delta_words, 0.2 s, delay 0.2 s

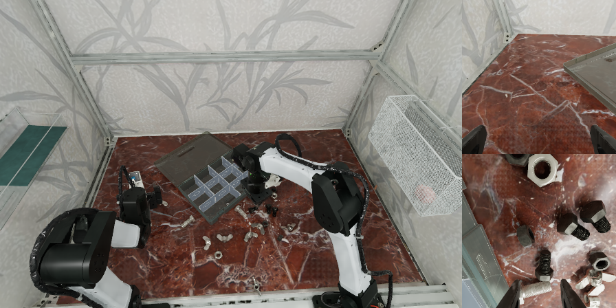R 83 761 457, 2 100 0, 54 -1 -84, 36. L -330 735 489, -32 35 88, 95 7 31, 93. Camera 816, 0 74 67, 100 0 0

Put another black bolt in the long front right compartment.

R left 1 down 3 near 11 tipnear 1 cw 2 tipleft 1 open 1 L right 0
